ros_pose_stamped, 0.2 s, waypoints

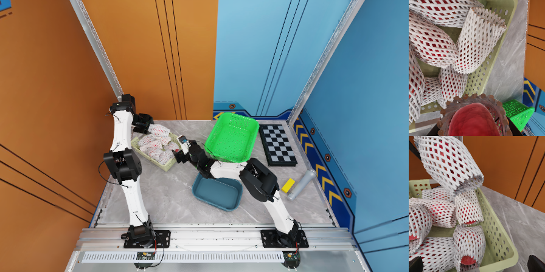R 418 181 142, 76 61 -23, 64 -77 8, 95. L 497 344 201, 38 -29 -88, 85 -26 45, 51. Camera -135 50 879, 65 0 -76, 0 -100 0
right_pose: {position: {x: 0.4180, y: 0.1809, z: 0.1419}, orientation: {x: -0.728, y: -0.288, z: -0.595, w: 0.183}}
right_gripper: {position: 0.0949}
left_pose: {position: {x: 0.4965, y: 0.3443, z: 0.2012}, orientation: {x: 0.789, y: 0.562, z: 0.072, w: 0.237}}
left_gripper: {position: 0.0513}

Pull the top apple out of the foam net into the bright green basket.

right_pose: {position: {x: 0.4178, y: 0.1807, z: 0.1420}, orientation: {x: -0.728, y: -0.289, z: -0.595, w: 0.183}}
right_gripper: {position: 0.0935}
left_pose: {position: {x: 0.4964, y: 0.3451, z: 0.2286}, orientation: {x: 0.787, y: 0.550, z: 0.108, w: 0.258}}
left_gripper: {position: 0.0104}
